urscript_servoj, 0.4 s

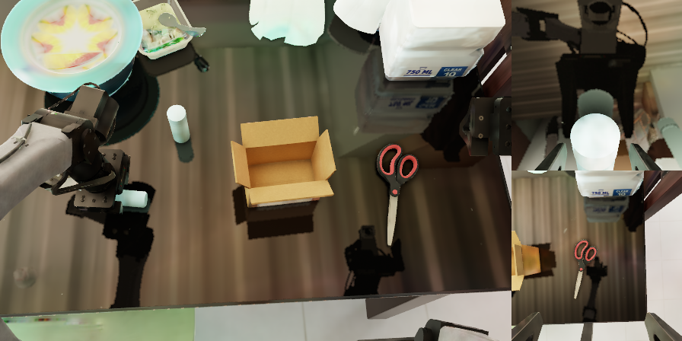R joints -14 77 99 -85 -5 -11, 273 -359 301, 45 -1 -89, -4 -100 0, 91. L joints -17 106 67 -49 9 -100, 306 195 19, -2 -14 -99, 99 -13 0, 54. Camera -4 -4 858, 38 -5 -92, -6 -100 4
servoj([-0.2452, 1.3413, 1.7238, -1.4842, -0.0878, -0.1873]) # right
rq_move(2) # right
servoj([-0.3020, 1.8465, 1.1639, -0.8511, 0.1518, -1.7389]) # left
rq_move(104) # left

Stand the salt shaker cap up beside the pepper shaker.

rq_move(0) # right
servoj([-0.3026, 1.8408, 1.1624, -0.8611, 0.1505, -1.7394]) # left
rq_move(194) # left
